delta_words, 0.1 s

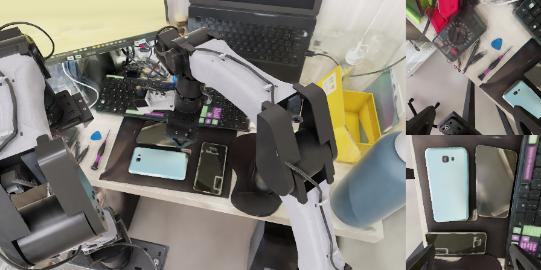R -47 607 425, -16 99 1, 15 1 99, 91. L -300 552 375, -11 98 16, 83 0 55, 92. Camera 715, 0 83 55, 100 0 0

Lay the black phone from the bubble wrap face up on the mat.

R right 2 up 19 near 6 tipaway 1 tipleft 1 open 1 L open 1
